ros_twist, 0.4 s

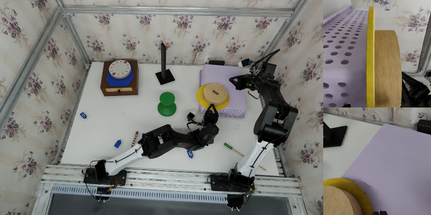R 515 -326 155, 61 58 -54, 51 -81 -30, 0. L 364 -214 93, 99 -17 0, 0 -1 100, 45. Camera -140 16 950, 50 3 -86, 5 -100 -1

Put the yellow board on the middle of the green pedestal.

right_twist: {linear: {x: 0.000, y: 0.000, z: 0.000}, angular: {x: 0.00, y: 0.00, z: 0.00}}
right_gripper: {position: 0.000}
left_twist: {linear: {x: -0.001, y: 0.002, z: 0.000}, angular: {x: 0.00, y: 0.00, z: 0.01}}
left_gripper: {position: 0.044}
